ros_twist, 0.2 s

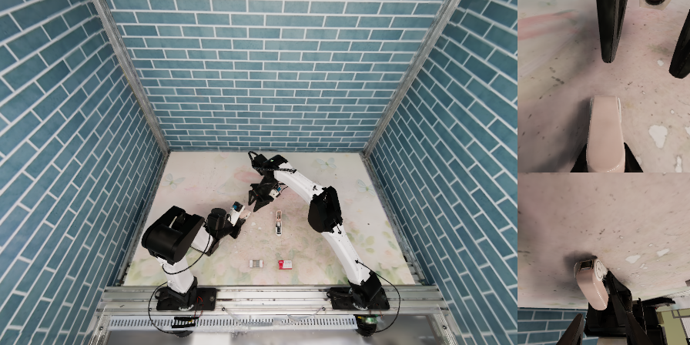R 341 76 76, -31 46 -83, -85 -53 2, 36. L 311 129 14, 64 -54 -54, -64 -77 2, 26. Camera -133 65 884, 63 -1 -77, -1 -100 1

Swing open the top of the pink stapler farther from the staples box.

right_twist: {linear: {x: 0.000, y: 0.000, z: 0.000}, angular: {x: 0.00, y: 0.00, z: 0.00}}
right_gripper: {position: 0.035}
left_twist: {linear: {x: 0.001, y: -0.001, z: 0.000}, angular: {x: -0.01, y: 0.03, z: -0.06}}
left_gripper: {position: 0.016}
